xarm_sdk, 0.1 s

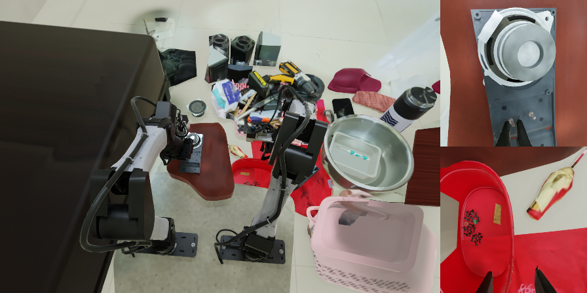R 333 -174 103, -15 41 -90, 99 -1 -17, 36. L 276 100 161, 20 -25 -95, -9 -97 23, 5. Camera -96 -40 917, 48 3 -88, 7 -100 0
right.set_servo_cartesian([333.1, -174.2, 103.2, -169.3, -23.6, 84.8])
right.set_gripper_position(332)
left.set_servo_cartesian([276.0, 100.3, 160.7, 166.3, -12.4, -2.5])
left.set_gripper_position(43)

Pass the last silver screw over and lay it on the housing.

right.set_servo_cartesian([331.5, -169.2, 88.5, -169.6, -23.6, 84.2])
right.set_gripper_position(330)
left.set_servo_cartesian([276.9, 100.5, 164.3, 165.8, -12.8, -2.4])
left.set_gripper_position(182)
